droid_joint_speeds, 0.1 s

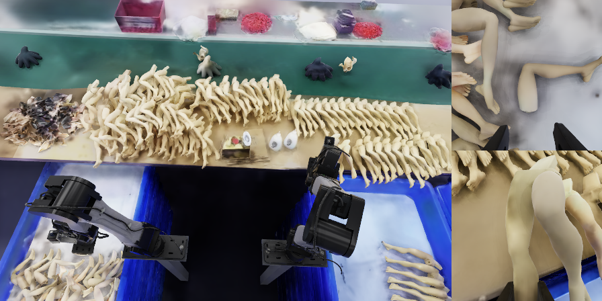R joints -20 77 25 12 8 -10, 314 -360 58, 66 -38 -65, -32 -92 21, 20. L joints 79 111 24 23 -12 -13, 14 520 -96, -13 45 -88, 99 9 -9, 39. Camera -192 -5 951, 52 1 -85, 4 -100 1

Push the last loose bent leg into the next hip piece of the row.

[0.02, 0.15, 0.07, -0.03, 0.01, 0.01, 1.00, 0.10, 0.41, 0.28, 0.01, -0.02, 0.00, 0.59]
